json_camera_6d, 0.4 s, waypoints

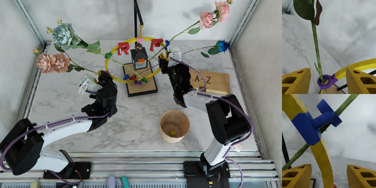R 123 -185 951, -20 -83 52, 98 -19 7, 42. L -186 -76 867, -37 -75 54, 67 -62 -41, 40. Camera 950, 1 -50 -87
{"right": {"position": [0.123, -0.185, 0.951], "rotation": [-0.040, -0.522, -0.852, 0.978, -0.195, 0.073], "gripper": 0.042}, "left": {"position": [-0.186, -0.076, 0.867], "rotation": [-0.644, -0.211, -0.735, 0.669, -0.623, -0.407], "gripper": 0.040}}

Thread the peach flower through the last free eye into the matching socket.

{"right": {"position": [0.133, -0.162, 0.934], "rotation": [-0.121, -0.493, -0.862, 0.977, -0.212, -0.016], "gripper": 0.042}, "left": {"position": [-0.205, -0.008, 0.828], "rotation": [-0.676, -0.357, -0.644, 0.727, -0.466, -0.504], "gripper": 0.041}}
